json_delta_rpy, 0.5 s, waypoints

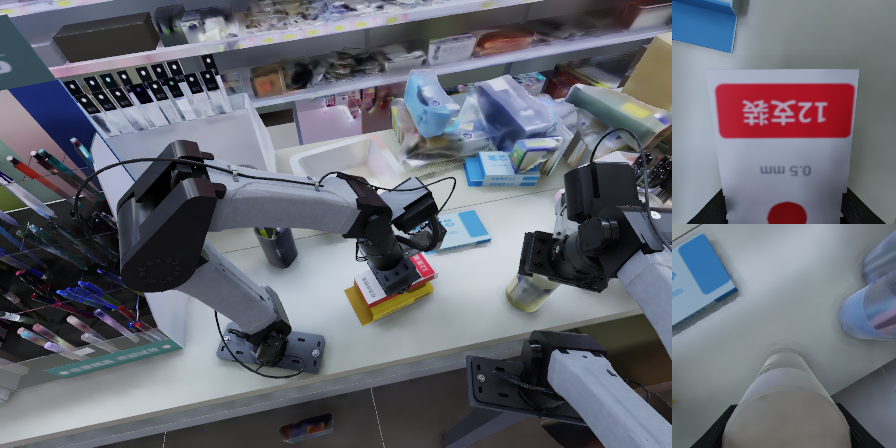R 169 -239 120, 42 -7 -91, -17 -98 0, 64. L 156 12 58, 14 -23 -96, -83 -55 1, 65. Camera -180 19 630, 61 18 -77, 17 -98 -9

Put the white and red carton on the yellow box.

{"right": {"position": {"x": -0.1, "y": 0.0, "z": -0.1}, "rotation": {"roll": 0.0, "pitch": 0.1, "yaw": 0.0}, "grip": 0.54}, "left": {"position": {"x": -1.4, "y": 2.7, "z": -15.8}, "rotation": {"roll": 1.5, "pitch": 0.5, "yaw": 0.2}, "grip": 0.54}}
